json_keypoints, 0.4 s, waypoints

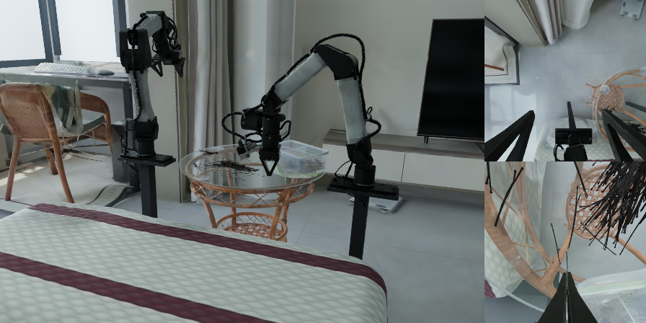R 8 -90 13, 0 1 -100, 98 19 0, 1. L 273 446 300, 44 -1 -90, 1 -100 1, 94. Camera -1223 -476 447, 89 35 -29, 37 -93 1
{"right": {"points": [8.1, -91.4, 133.0, -2.4, -92.3, 13.1, 18.2, -88.3, 13.0]}, "left": {"points": [220.4, 446.5, 407.6, 273.7, 388.6, 300.5, 272.5, 502.6, 299.0]}}

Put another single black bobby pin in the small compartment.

{"right": {"points": [24.5, -83.7, 218.2, 16.1, -88.1, 98.2, 34.4, -80.2, 98.2]}, "left": {"points": [220.2, 446.4, 407.8, 273.6, 388.5, 300.8, 272.4, 502.5, 299.2]}}
